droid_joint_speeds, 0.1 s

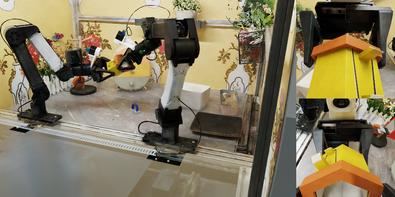R joints 37 68 61 -39 -41 -56, 183 -28 262, 2 83 -55, 93 19 32, 94. L joints -39 74 14 66 41 15, 183 17 225, 18 -98 7, -93 -19 -33, 68. Camera -887 -568 528, 87 34 -34, 37 -93 0

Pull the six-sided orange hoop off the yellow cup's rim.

[0.01, -0.03, -0.03, 0.03, 0.01, -0.01, 0.27, -0.03, -0.04, -0.02, -0.02, -0.10, -0.03, 0.39]
